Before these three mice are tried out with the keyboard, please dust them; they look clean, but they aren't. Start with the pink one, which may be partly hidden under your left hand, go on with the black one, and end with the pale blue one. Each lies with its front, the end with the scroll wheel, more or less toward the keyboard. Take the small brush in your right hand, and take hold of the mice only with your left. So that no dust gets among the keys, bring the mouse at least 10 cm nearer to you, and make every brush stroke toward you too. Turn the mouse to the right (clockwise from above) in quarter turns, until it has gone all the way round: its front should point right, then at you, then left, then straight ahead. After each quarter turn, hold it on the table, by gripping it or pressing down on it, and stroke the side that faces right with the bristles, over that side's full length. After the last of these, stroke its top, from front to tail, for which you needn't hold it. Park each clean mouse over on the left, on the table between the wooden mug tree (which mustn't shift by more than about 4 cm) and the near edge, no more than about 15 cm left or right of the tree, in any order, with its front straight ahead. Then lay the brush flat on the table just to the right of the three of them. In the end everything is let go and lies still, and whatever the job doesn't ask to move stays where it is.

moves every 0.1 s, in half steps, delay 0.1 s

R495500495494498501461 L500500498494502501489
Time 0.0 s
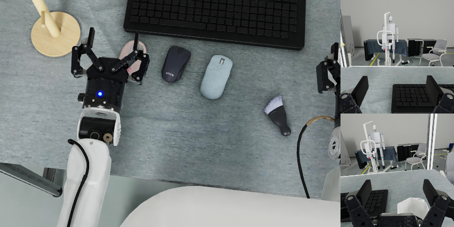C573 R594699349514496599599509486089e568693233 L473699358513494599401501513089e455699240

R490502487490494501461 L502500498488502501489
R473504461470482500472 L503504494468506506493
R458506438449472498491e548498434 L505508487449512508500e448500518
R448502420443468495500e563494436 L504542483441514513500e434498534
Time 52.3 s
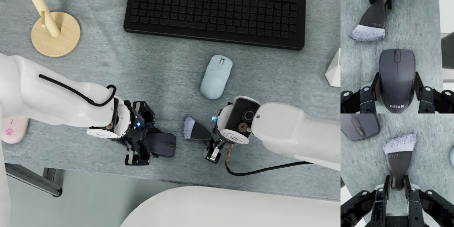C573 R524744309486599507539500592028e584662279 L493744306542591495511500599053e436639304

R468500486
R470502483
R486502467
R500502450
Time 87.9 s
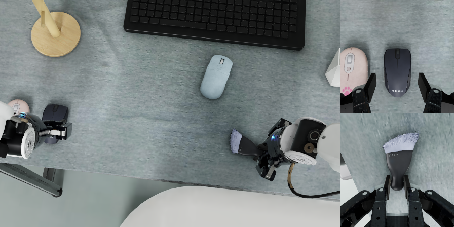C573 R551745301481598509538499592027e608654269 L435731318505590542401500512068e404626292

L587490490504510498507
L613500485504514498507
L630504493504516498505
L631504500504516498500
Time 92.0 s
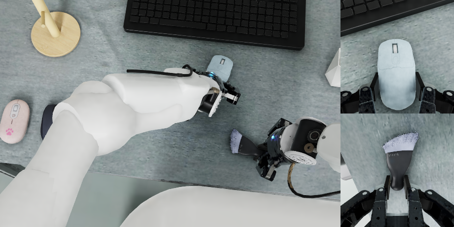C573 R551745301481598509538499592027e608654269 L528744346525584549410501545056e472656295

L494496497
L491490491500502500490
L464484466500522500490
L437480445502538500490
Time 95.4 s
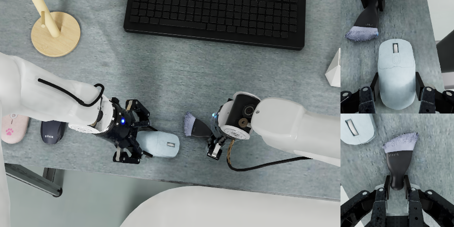C573 R523744310486599506538499593027e583660280 L491744306554583489519501598055e436639304

R466500484 L500504500
R483500476 L500504500
R500500468 L500504500
R510502452 L500504500
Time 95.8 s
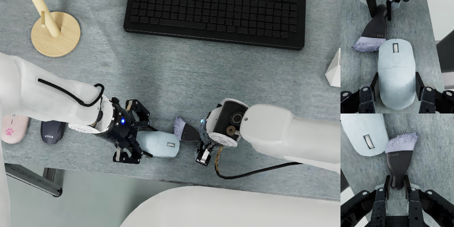C573 R519743307486599507538499592027e582662280 L491744306554583489519501598055e436639304

R509502441 L500504500
R501502437 L500504500
R494502436 L500504500
R489502445 L500504500
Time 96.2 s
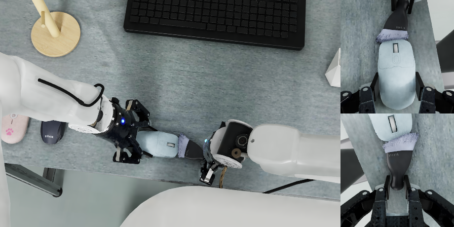C573 R521744296486599507538499592027e586664277 L491744306554583489519501598055e436639304

R486502449 L500504500
R481500458e496520484 L500504500
R478500464e490520485 L500504500
R493500475 L500504500
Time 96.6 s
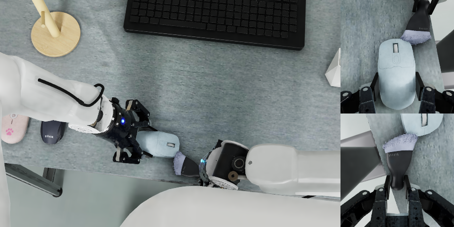C573 R518744287486599506538499593027e587666274 L491744306554583489519501598055e436639304

R510498483 L500504500
R527500489 L500502500502504502490
R533502492 L500498500502508502490
R532502496 L500492500500532500490
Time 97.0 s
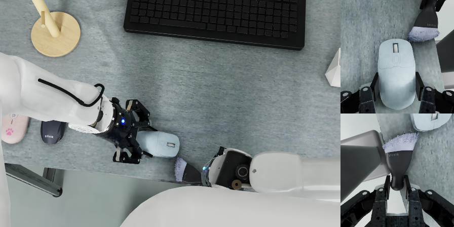C573 R521744285486599506538500593027e589667272 L491744306553584488521501598055e437638304

R526502501 L502484500500552500490e523492505
R515500510 L507486507504566500490e539498505
R508500517 L507494507504572498490
R505498522 L507500507502574500490
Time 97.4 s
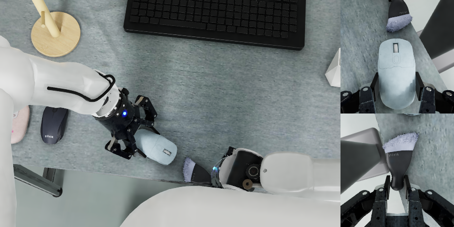C573 R525744286486599506537500593027e592666272 L490742305542584465562501578055e445638304

R503498524 L507500505502576500490
R503498524 L506502501502576498490
R501498524 L504502502502576500490
R501498524 L504502502502576500490e550530484
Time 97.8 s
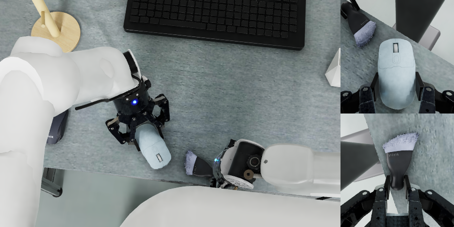C573 R525744290486599506537500593027e592665273 L489742306518584448594501534055e458642303

R501498524 L506502501502576500490e542532483
R501498524 L510506499500562498490
R501498524 L510508497500556498490
R501498524 L504508498500532498490
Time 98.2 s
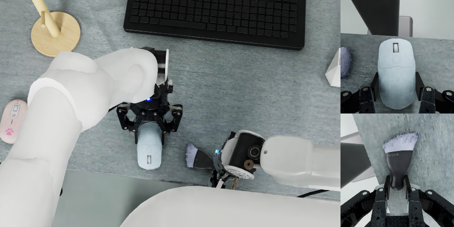C573 R526744294486599506537500593027e591664274 L489742307492584446599501485055e467647300

R501498524 L504508498500512500490e495520495
R501498524 L500508502e488520497
R501496524 L506508497
R501496524 L500504500
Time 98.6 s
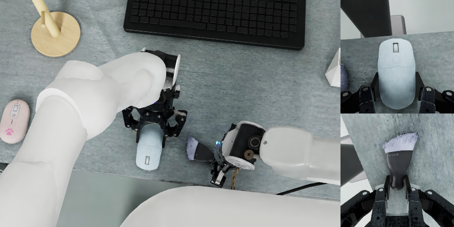C573 R526744298486599506537500593027e590663275 L489743306488584447598501480055e468650299

R501498524
R501498524e494502501 L500490502500500498519
R501498524 L500480502500500498520
R502500520 L501456506502500500517
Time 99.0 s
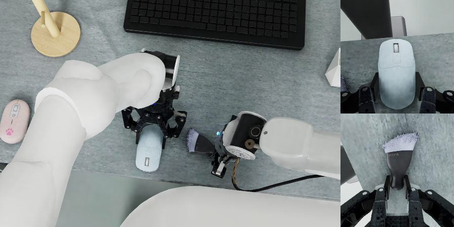C573 R527744303486599506537499593027e589662276 L489742306489583446598500481070e467647300

R500500520 L501438506
R501498524 L503450510504480500500e460450521
R501496524 L503474508504462500500e450474516
R501496524 L502492502502442498468
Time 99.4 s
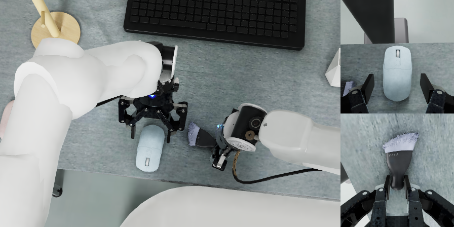C573 R527744306486599506537500593027e588662277 L490734306494584446600502491074e462639303

R499498524 L504496503504430500468
R501498524 L498498504502428502478
R501498524 L500498500500428502495e428490503
R501496524 L500500500502426502500e434486500
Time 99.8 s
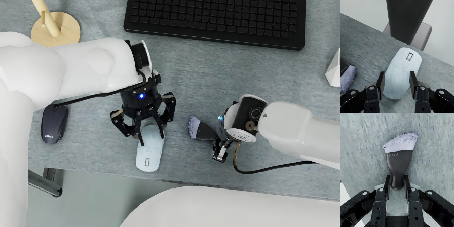C573 R528744310486599506537500593027e587661278 L491733306520585451591503541042e447638305

R501496522 L497498504502428504500
R496498517 L497496504500428502500
R491498513 L498498502500428502500
R475498509 L496506500500428502500e446498488
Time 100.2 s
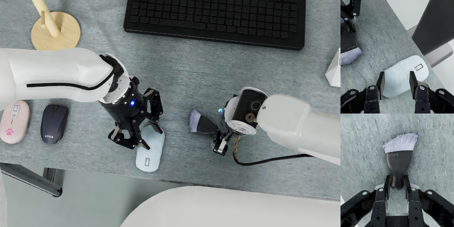C573 R528744314486599506537500593027e585661279 L491733306541586469555504583042e434636304

R461496509 L498510502500430502500e454508485
R450496506 L496510500500452502500
R449498508 L500508498500468500500
R457498507 L500506500500484500500
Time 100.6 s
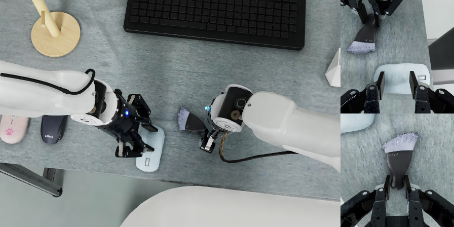C573 R519744315486599506537500593027e578662281 L491735307549587489512505599042e425638301

R468498506 L502502500
R484498504 L502502504
R494498503 L503502506
R498498502 L502502504
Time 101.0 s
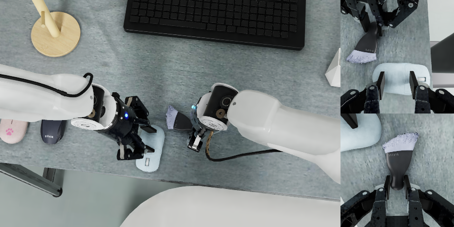C573 R515744315486599506537500593027e574662282 L491736306549586490510506599042e424639300

L504504502
L502504502
L502504502
hold
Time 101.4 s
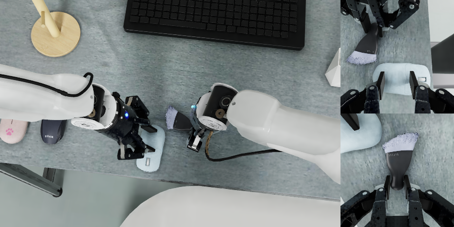C573 R515744316486599506537500593027e573662282 L491736306550586490510506599042e424639300

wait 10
R491500495 L500504502
R483498492 L500504502
R476500487 L500506502
R476502485 L500506502
R489502477 L500506500
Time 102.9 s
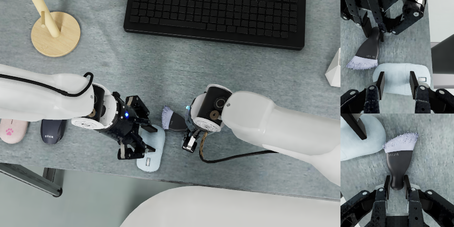C573 R511743314486599507538499592027e573663282 L491736307550586490510506599043e424639300

R503502471 L500506500
R513506456 L500506500
R513508438 L500506500
R505510425 L498506500
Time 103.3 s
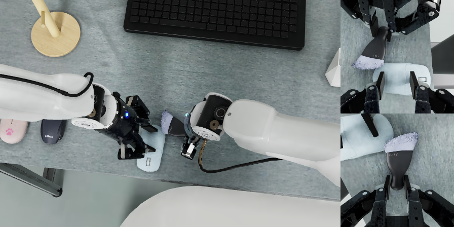C573 R513743308486599508539498592027e575664280 L491736307550586490510506599043e424639300

R498506432 L498506500
R492504432 L500506500
R488502433 L500506500
R486502431e505528473 L498506500
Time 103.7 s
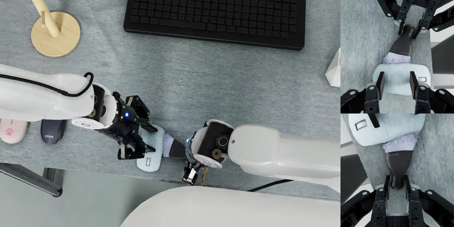C573 R512743295486599507538499592027e579667276 L491736307550586490510506599043e424639300

R486502431e505530471 L498506500
R482504434 L500506500
R483502442 L500506500
R480502450 L498506500
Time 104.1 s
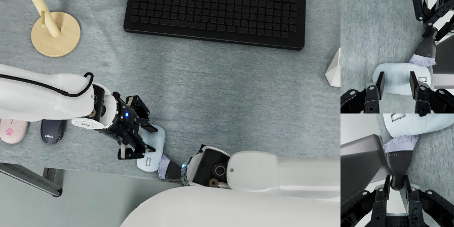C573 R510744285486599507538499592027e579671273 L491736307550586490510506599043e424639300

R477502460 L498506500
R503500471 L500506500
R529500476 L500506500
R561504485 L498498500
